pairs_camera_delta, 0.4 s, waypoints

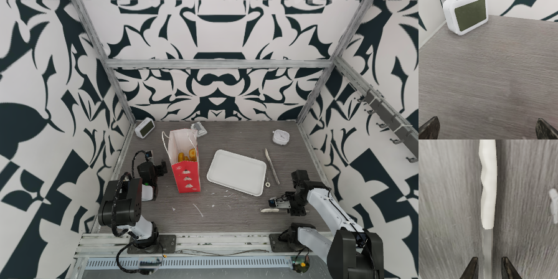R 375 330 836, 0 61 79, 0 -79 61, 25. L -299 126 952, -18 -43 89, 98 -15 13, 92. Camera 882, 1 -63 -78

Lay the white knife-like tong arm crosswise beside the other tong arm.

R: position x=-4 y=-75 z=+0 rotation rx=-1.2 ry=+9.9 rz=+12.5 grip=+1 | L: position x=+0 y=+0 z=+0
